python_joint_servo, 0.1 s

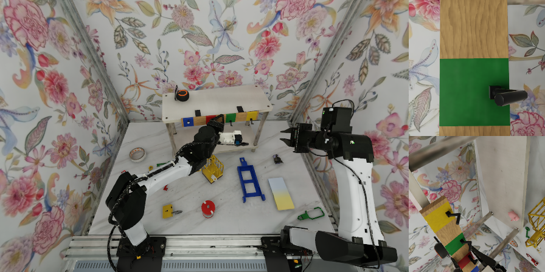R joints -8 74 98 -69 -28 89, 313 -266 363, 67 39 -63, -71 8 -70, 23. L joints -45 100 77 21 -21 88, 427 -38 333, 92 -40 -3, -3 0 -100, 46. Camera -110 31 878, 64 1 -77, 0 -100 -1
right.servo_j([-0.138, 1.298, 1.705, -1.201, -0.494, 1.555])
right.gripper.move(0.023)
left.servo_j([-0.791, 1.747, 1.344, 0.362, -0.373, 1.534])
left.gripper.move(0.046)

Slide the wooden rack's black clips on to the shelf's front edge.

right.gripper.move(0.024)
left.servo_j([-0.779, 1.759, 1.355, 0.365, -0.373, 1.536])
left.gripper.move(0.001)
